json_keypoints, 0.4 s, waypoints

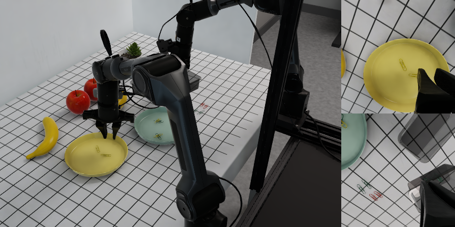R 374 -199 92, 12 3 -99, 72 -69 7, 6. L 377 170 59, 8 -3 -100, -85 -52 -5, 20. Camera -249 799 776, 44 -67 -59, -83 -55 1
{"right": {"points": [359.5, -203.0, 211.0, 365.0, -190.1, 91.1, 383.4, -207.8, 92.8]}, "left": {"points": [367.8, 174.7, 178.7, 360.3, 160.1, 58.2, 394.6, 180.9, 60.2]}}

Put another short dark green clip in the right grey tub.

{"right": {"points": [376.7, -264.7, 190.6, 387.4, -253.3, 71.2, 401.8, -267.1, 72.8]}, "left": {"points": [346.9, 56.5, 178.3, 332.2, 41.5, 58.4, 371.9, 50.6, 59.3]}}
